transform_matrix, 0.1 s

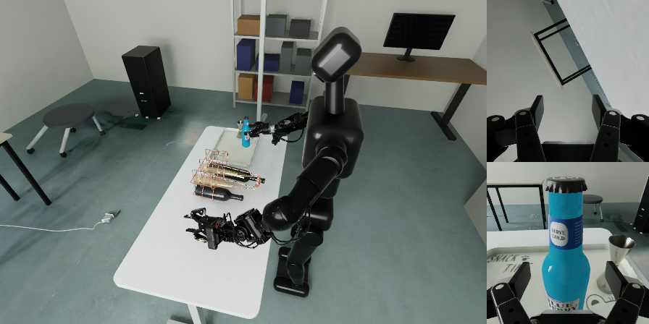R 456 -384 128, 97 -3 -25, -3 -100 0, 87. L 504 382 136, 95 -9 -30, -23 47 -86, 57. Camera 101 954 1020, 21 -74 -64, -96 -27 0
right matrix: 0.252 -0.034 0.967 0.456 -0.004 -0.999 -0.034 -0.384 0.968 0.004 -0.252 0.128; gripper: 0.087
left matrix: -0.219 -0.225 0.949 0.504 -0.880 0.465 -0.093 0.382 -0.421 -0.856 -0.300 0.136; gripper: 0.057

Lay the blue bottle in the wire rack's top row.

right matrix: 0.253 -0.035 0.967 0.465 -0.012 -0.999 -0.033 -0.383 0.967 -0.003 -0.254 0.126; gripper: 0.047
left matrix: -0.220 -0.226 0.949 0.504 -0.880 0.465 -0.093 0.381 -0.421 -0.856 -0.301 0.136
